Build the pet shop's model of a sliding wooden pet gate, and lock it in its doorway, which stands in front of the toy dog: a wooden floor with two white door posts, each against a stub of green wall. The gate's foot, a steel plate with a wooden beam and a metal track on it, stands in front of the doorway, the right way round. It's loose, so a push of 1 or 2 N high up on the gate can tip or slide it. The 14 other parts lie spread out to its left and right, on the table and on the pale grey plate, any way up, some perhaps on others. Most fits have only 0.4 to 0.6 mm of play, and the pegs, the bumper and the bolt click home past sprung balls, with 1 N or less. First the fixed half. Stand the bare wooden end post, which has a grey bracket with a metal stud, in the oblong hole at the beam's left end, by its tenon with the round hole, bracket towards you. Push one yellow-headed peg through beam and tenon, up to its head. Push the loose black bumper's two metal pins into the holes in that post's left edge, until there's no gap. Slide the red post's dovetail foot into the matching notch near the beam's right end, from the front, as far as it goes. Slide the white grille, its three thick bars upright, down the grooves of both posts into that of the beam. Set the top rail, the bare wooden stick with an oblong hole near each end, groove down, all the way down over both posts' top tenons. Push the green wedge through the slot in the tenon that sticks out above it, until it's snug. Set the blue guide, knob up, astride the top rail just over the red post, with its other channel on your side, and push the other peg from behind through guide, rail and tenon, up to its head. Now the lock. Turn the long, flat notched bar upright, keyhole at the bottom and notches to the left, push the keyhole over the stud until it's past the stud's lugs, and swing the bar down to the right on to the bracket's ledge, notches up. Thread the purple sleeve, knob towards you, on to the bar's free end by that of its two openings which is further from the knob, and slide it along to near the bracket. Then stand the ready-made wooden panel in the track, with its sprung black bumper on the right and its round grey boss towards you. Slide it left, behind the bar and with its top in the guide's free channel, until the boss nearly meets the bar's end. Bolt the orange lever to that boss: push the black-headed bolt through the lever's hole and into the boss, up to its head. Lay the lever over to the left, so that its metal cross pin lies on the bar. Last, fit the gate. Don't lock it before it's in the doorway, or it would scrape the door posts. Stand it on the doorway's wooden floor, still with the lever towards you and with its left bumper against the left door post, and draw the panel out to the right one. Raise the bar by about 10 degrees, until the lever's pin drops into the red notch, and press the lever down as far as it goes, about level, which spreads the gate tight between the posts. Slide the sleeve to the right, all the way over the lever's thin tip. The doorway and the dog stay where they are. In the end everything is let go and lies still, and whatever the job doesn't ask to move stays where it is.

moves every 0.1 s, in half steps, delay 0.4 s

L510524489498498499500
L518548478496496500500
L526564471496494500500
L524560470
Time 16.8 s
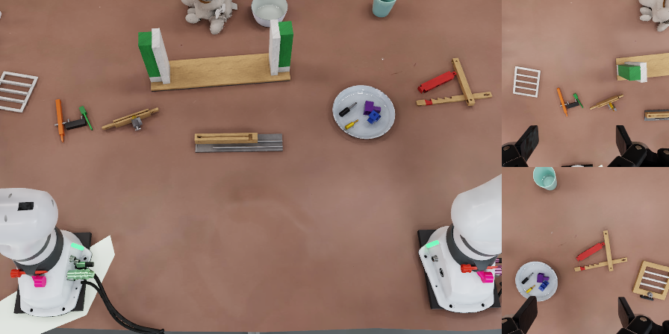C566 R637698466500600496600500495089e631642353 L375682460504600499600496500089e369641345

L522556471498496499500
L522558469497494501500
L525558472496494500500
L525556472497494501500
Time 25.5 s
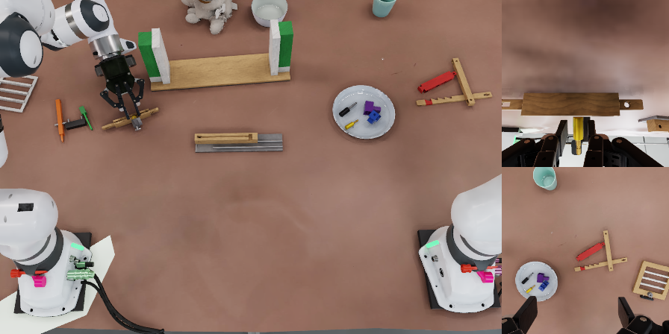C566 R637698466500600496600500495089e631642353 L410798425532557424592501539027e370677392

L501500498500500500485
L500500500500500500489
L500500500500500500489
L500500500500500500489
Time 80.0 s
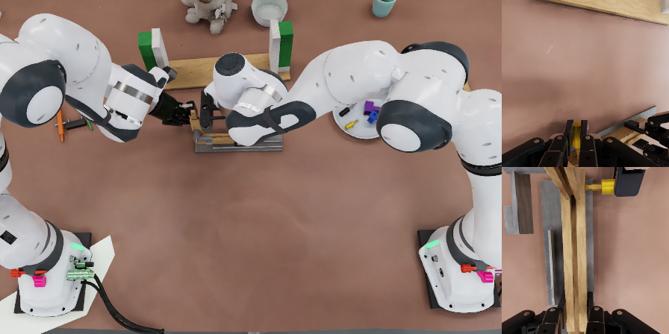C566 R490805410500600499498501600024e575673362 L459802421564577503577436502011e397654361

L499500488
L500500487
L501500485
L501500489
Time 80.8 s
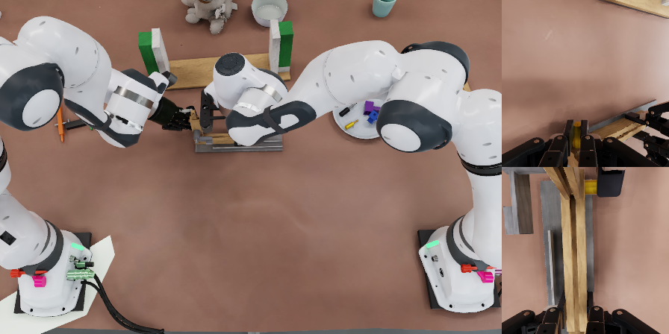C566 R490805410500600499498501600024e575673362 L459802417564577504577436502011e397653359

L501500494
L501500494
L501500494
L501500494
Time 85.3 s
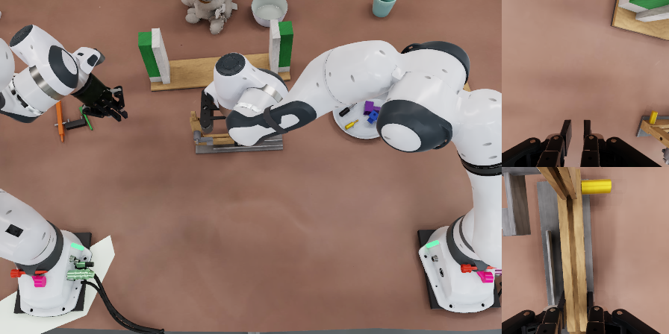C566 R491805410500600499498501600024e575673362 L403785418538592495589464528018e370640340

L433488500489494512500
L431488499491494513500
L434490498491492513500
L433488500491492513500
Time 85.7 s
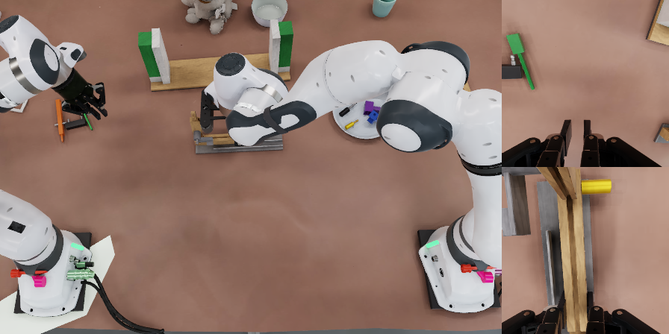C566 R491805410500600499498501600024e575673362 L388784419530595490590475535018e367640338

L433488500489494512500
L436490499490494511500
L446494500491494509500
L460496500494496508500
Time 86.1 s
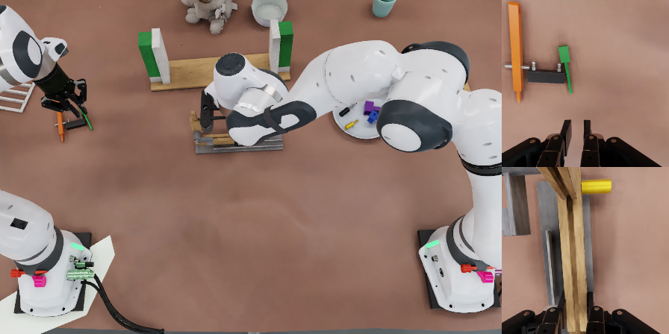C566 R491805410500600499498501600024e575673362 L374782419523596486590485541018e365640338

L479498498496498507500
L480498499497498505500
L479498496496498504500
L476496499496498504500
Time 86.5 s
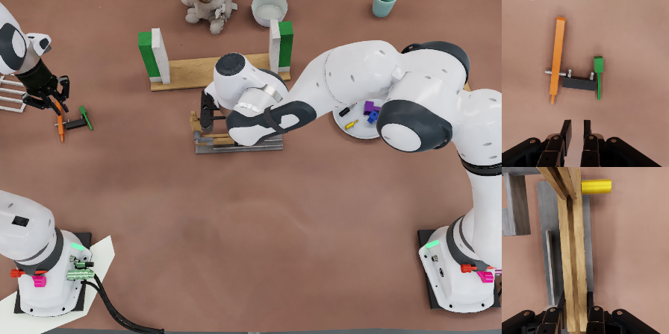C566 R491805410501600499498501600024e575673362 L364780419518597482589492545018e364640339

L480496499
L485498499498498504500
L484498496496498503500
L483498498496498504500
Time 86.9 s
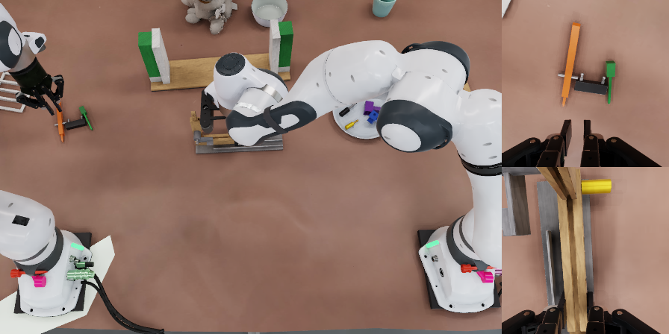C566 R491805410501600499498501600024e575673362 L359780419514597480589497546018e364640340

L485498499
L492500498
L497500496
hold
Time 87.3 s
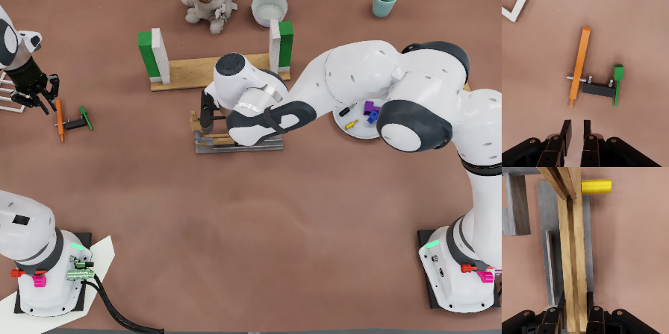C566 R491805410501600499498501600024e575673362 L356779420513597478588499548018e364640341

hold
L492518516499508502509
L486538536499518502509
L485550546499520502507
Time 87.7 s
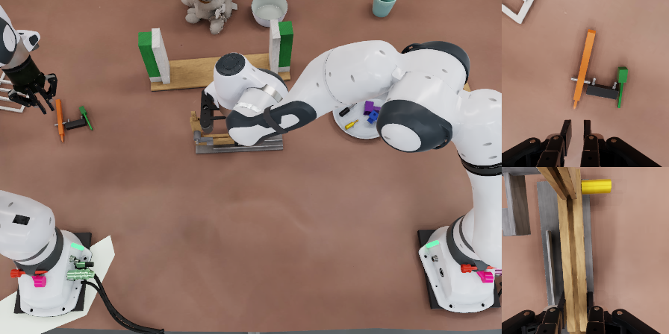C566 R491805410501600499498501600024e575673362 L355779420512597478588500548018e365641344

L491540540498516499500
L492524529499512497500
L494510517501506498500
L498512513500506500500
L498514513500506500500
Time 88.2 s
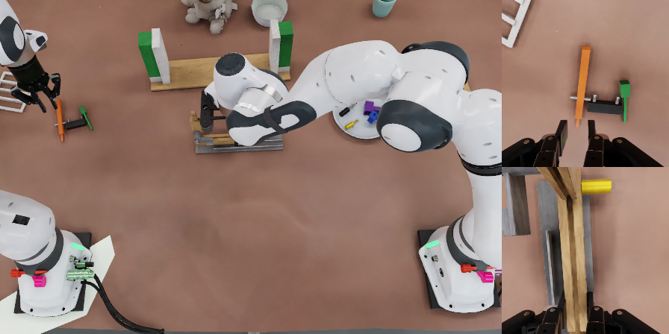C566 R491805410501600499498501600024e575673362 L353788427508597476593501536027e367644353

L495516515500506500500
L495514515
L498510513501504498500
L496510512500506500500
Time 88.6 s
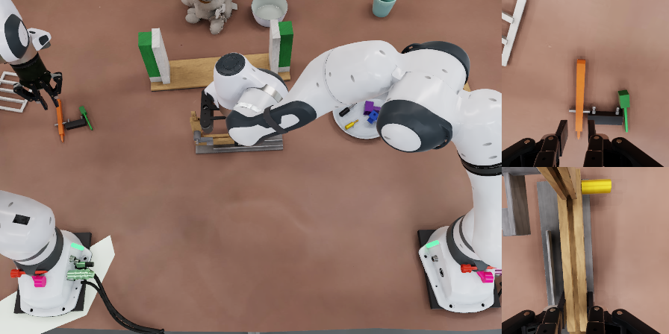C566 R491805410501600499498501600024e575673362 L352790430508597475595501531027e369646358

L496512512
L499510511500504500500
L499504506
hold
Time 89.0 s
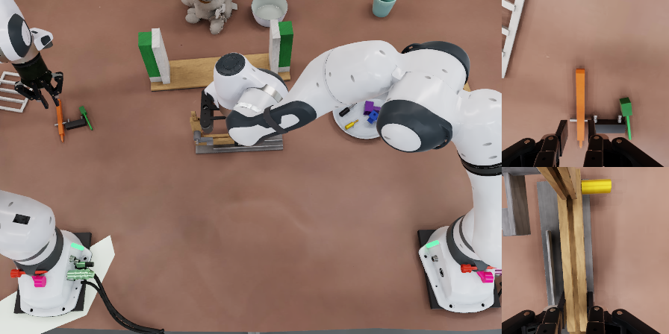C566 R491805410501600499498501600024e575673362 L350793432507597475596500527027e369648362

hold
hold
hold
L502518496
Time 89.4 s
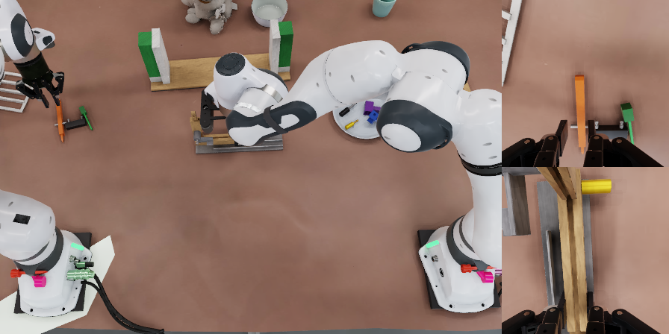C566 R491805410501600499498501600024e575673362 L350794433506597475597500526027e370650364

L503534495
L504542493501498498500
L503532495
L502518496
L500516496
L502516496
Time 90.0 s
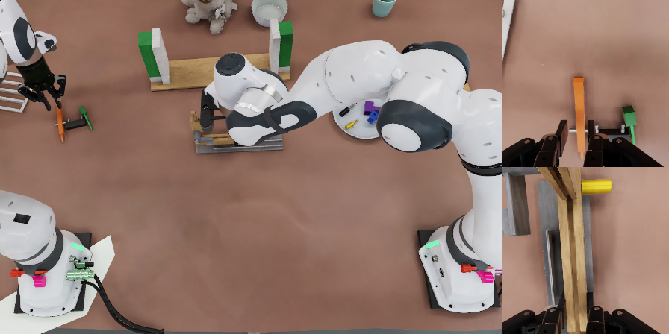C566 R491805410501600499498501600024e575673362 L351799432507596475597500526027e370651366

L502516496
L501514498
L501512498
L499512497
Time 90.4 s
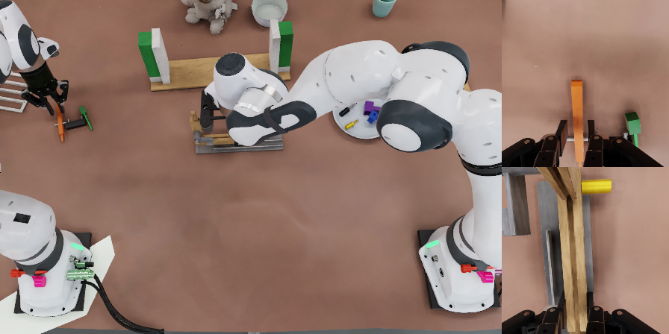C566 R491805410501600499498501600024e575673362 L351803431508596475596499527027e371653368

L501506498
hold
hold
hold
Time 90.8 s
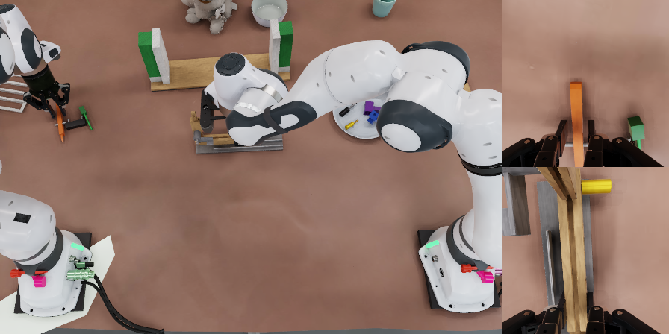C566 R491805410501600499498501600024e575673362 L351805431508596475596499527027e371653370

L500500500500500500473
L500500500500500500473
L500500500500500500475
L500500500500500500486
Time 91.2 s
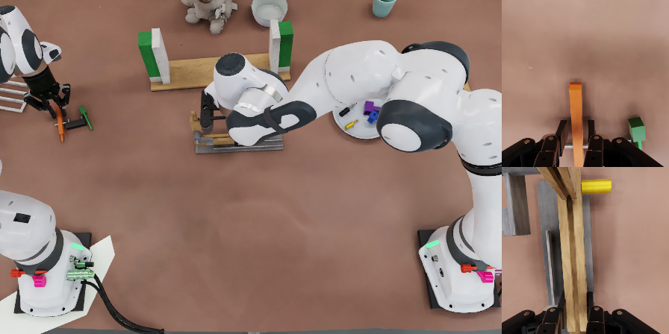C566 R491805410501600499498501600024e575673362 L351805431508597475596499527027e371654370

L500500500500500500488
L500500500500500500488
L500500500500500500488
hold
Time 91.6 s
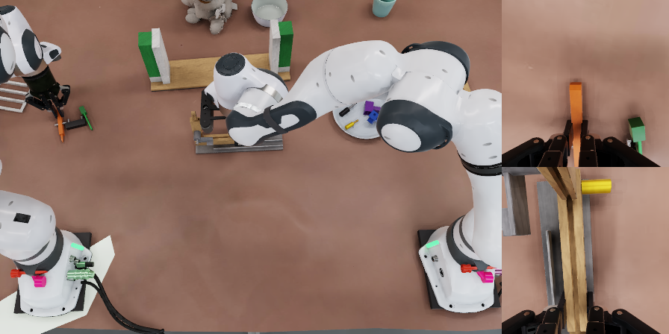C566 R491805410501600499498501600024e575673362 L351805431508597475596499527012e371653369

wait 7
L500488500
L500476500
L497452496
L496436494
L480456477500506500490
L463482461500512500490
L452512449499514502490
L454512454499514502490
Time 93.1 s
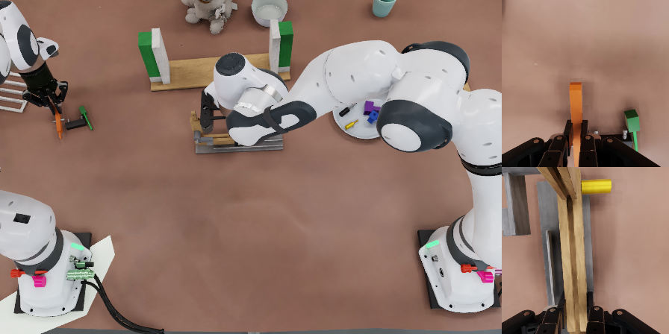C566 R491805410501600499498501600024e575673362 L351798431508597476596499527012e370651366

L474506476500508500490
L475506478500508500490
L476506477500510500490
L471508469499508502490
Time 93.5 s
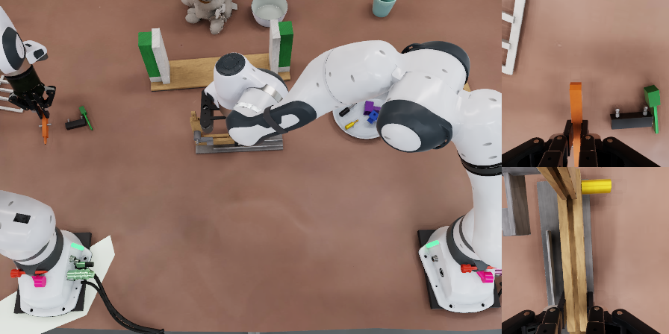C566 R491805410501600499498501600024e575673362 L343797422505596474598499517012e367648360

L481502484
L488500489500504500490
L488502487500506500490
L484504483
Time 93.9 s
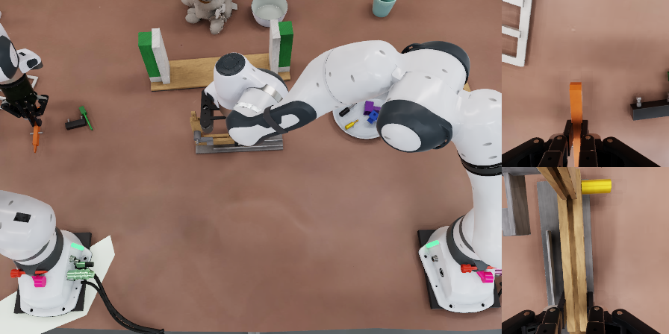C566 R491805410501600499498501600024e575673362 L338799417504596474599499512012e366647360

L487502487502504501490
L489502490
L489502490500504500490
L488502489
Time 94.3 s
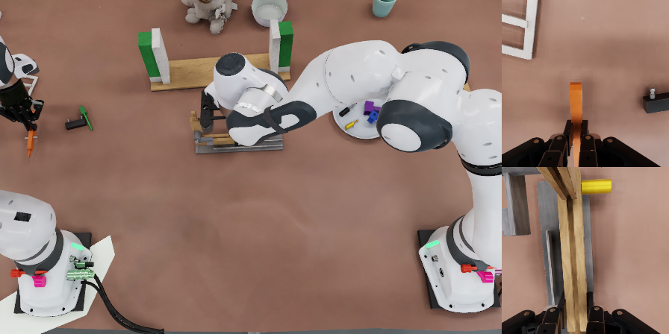C566 R491805410501600499498501600024e575673362 L335799415503596474600499509012e365647359

L490502493499504502490
L494500495
hold
hold
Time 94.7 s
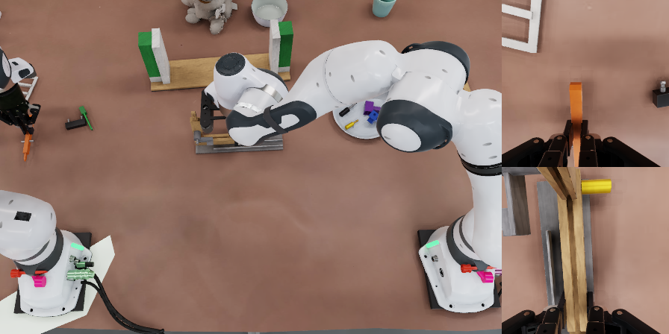C566 R491805410501600499498501600024e575673362 L333800413503597474600499507012e365647358

hold
L500506500
L500514500
L499518502
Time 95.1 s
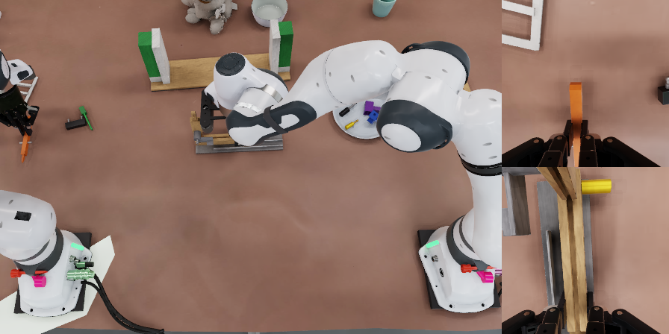C566 R491805410501600499498501600024e575673362 L332800412502597474600499505012e365647359

L499520502
L499516502
L499512502
L501510503
L501510503
L499508502
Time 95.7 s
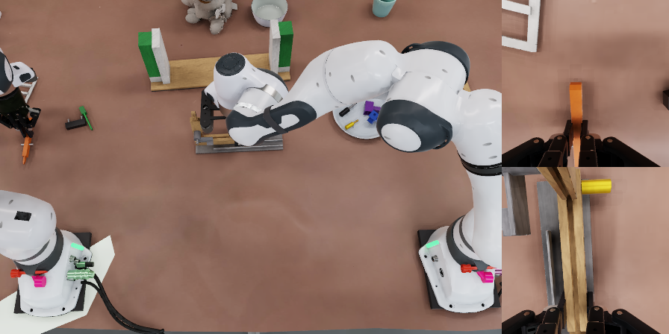C566 R491805410501600499498501600024e575673362 L332804412502596474600500505012e365648361

L499504502
hold
hold
hold
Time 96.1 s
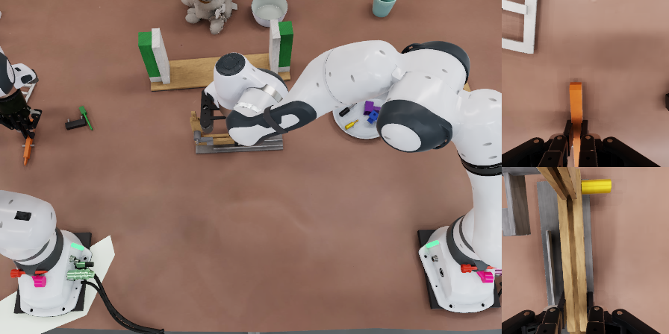C566 R491805410501600499498501600024e575673362 L332805412502596474600500505012e365649362

hold
L500500500500498500514
L500500500500498500510
L500500500500500500510
hold
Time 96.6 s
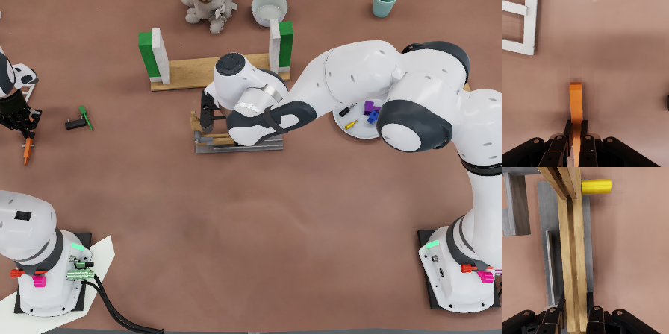C566 R491805410501600499498501600024e575673362 L332805412502597474600500505012e365649363

hold
hold
hold
hold
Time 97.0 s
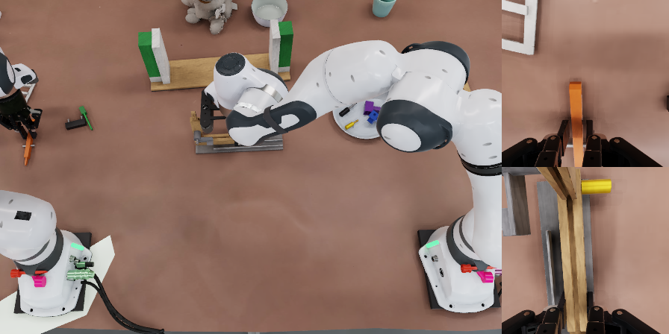C566 R491805410501600499498501600024e575673362 L332805412502597474600500506021e365649363

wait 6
L499482506
L499462511
L504442515500504500500
L507438513500510500500
L518458509500522500500
L524476505500532500500
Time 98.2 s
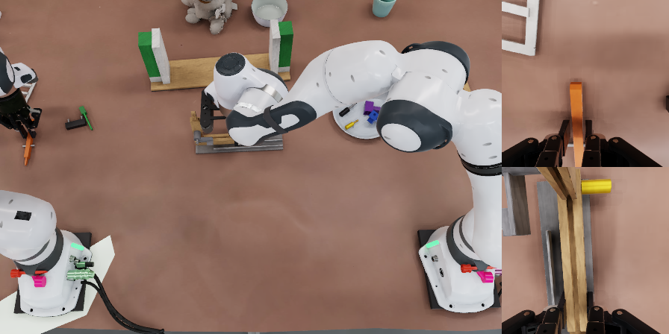C566 R491805410501600499498501600024e575673362 L332802414502597474600500506021e365648360

L528488503499534502500
L528488503500534500500
L525484504500534500500
L526484502500534500500
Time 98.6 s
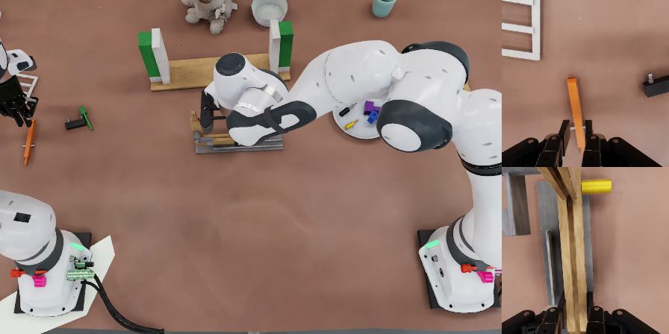C566 R491805410501600499498501600024e575673362 L335793416498597474600499490021e365644353

L528482503502534501500
L530482504501534498500
L526484502500534500500
L525486504500534500500
